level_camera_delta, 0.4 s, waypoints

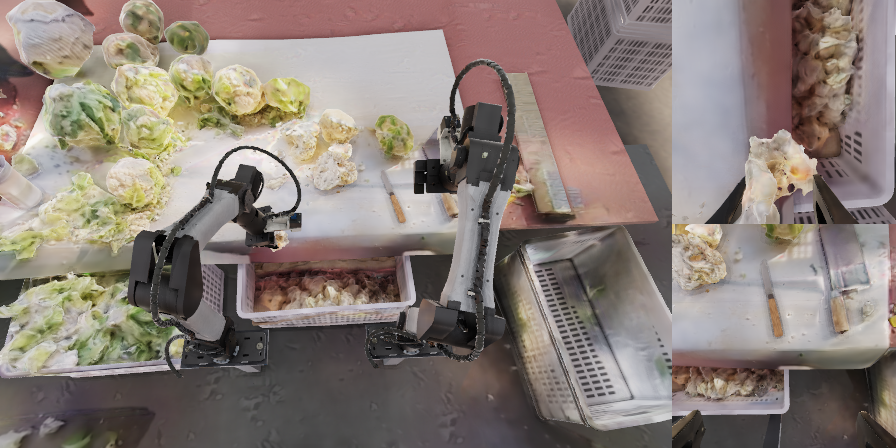R 217 632 431, -3 88 47, 100 2 3, 93. L -164 870 407, 34 94 0, 3 -1 -100, 40. Camera 945, 0 89 46, 100 0 0

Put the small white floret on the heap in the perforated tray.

L516522448500495493495
